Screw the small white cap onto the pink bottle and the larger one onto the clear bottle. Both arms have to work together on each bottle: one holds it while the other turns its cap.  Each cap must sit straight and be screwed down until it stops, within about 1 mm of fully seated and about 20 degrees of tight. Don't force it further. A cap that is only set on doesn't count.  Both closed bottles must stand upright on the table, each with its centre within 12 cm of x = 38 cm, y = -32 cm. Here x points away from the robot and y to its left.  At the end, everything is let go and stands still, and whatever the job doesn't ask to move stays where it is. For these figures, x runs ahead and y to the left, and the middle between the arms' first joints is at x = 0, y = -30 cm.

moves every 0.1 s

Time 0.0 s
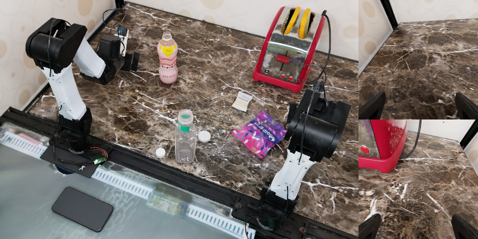C552 R606718433538550578592486464094 L448717501513542590597514480094

R490501498499500505467 L504500489498500500500
R481501497498500510467 L507500478497501500500
R473501495497501514483 L511499466495501500500
R469499495497501516500 L511497460494501499500
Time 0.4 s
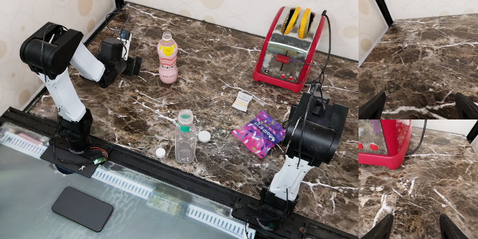C552 R600718433533554577593492465062 L452716494516544588596514475094

R469502493496502517500 L509498458493500499500
R470504492494503517500 L507503456491499501500
R470503493494503517500 L505507455490499502500
R471500494494503517500 L504509454490499503500
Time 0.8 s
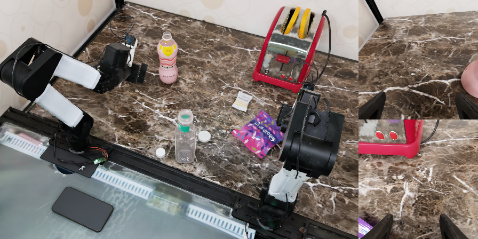C552 R590719431523563574594505466062 L458714481522548585595511469094

R481498496496504513500 L497510467491498503500
R480498496495504512500 L497510467492498504500
R476498495494503513500 L498509465492499504500
R471497496494503514500 L504505457493502504500
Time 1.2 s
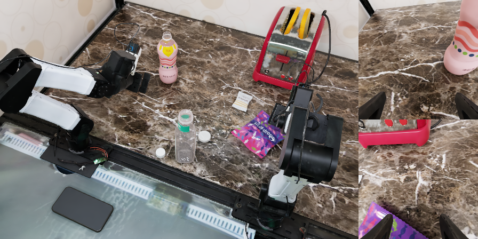C552 R583720429516570569592514464062 L462714469526554580593511464094

R480495497496503511500 L498504468495500503500
R479497495494504511500 L496504470496499504500
R476497494493504511500 L497503468496501504500
R469495495492503512500 L503499461497504504500
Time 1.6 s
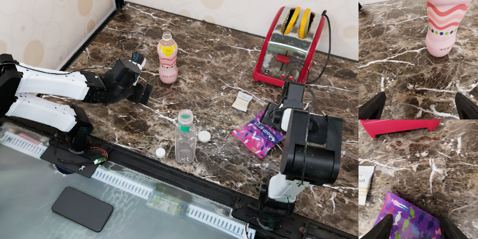C552 R575721428509576564590522462062 L465715457531558576589511455094

R478494496495503509500 L500497473
R479496495493504509500 L499495474500501502500
R476497493491505510500 L500492473502502501500
R469496494490504510500 L505489465503507499500
